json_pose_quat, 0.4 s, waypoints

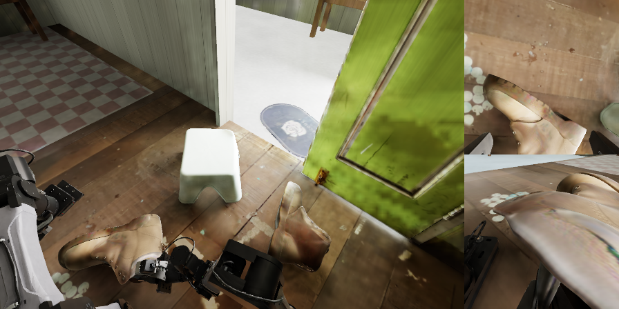R 128 210 84, -3 96 -27, 100 5 5, 14. L 239 401 297, 36 25 -90, 84 -51 19, 92. Camera -47 -63 859, 67 -1 -75, 0 -100 1
{"right": {"position": [0.128, 0.210, 0.084], "rotation": [0.424, -0.539, -0.587, -0.430], "gripper": 0.014}, "left": {"position": [0.239, 0.401, 0.297], "rotation": [0.016, -0.839, -0.496, -0.224], "gripper": 0.092}}

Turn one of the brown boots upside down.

{"right": {"position": [0.130, 0.197, 0.044], "rotation": [0.365, -0.557, -0.591, -0.456], "gripper": 0.000}}
